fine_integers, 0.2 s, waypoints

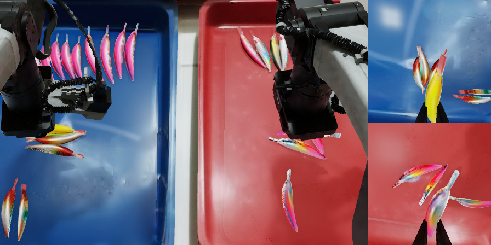R 404 -167 79, -1 0 -100, -99 -14 1, 11. L 410 214 77, -2 1 -100, -100 -9 2, 12. Camera 10 3 859, 46 -1 -89, -1 -100 0
40360,-16742,7911,23660,-20489,-142,1123,40985,21379,7685,23090,-21164,-383,1158

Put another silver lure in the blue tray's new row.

37381,-17212,8368,28298,-13873,439,518,37758,20805,8388,27771,-14884,377,608
